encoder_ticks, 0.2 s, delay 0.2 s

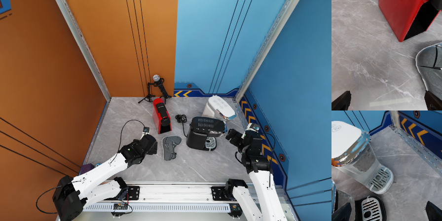R joints -5 38 39 -33 8 25, 258 -354 208, 82 -22 -53, -42 -87 -27, 95. L joints -45 59 41 -36 -25 -29, 243 167 130, 67 -7 -74, -13 -99 -3, 95. Camera -123 45 896, 63 1 -78, 1 -100 -1
1990,2482,2495,1674,2143,2330,95,1535,2720,2515,1641,1759,1720,95

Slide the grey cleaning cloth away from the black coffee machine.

1990,2482,2495,1674,2143,2330,95,1398,2843,2641,1501,1741,1542,95
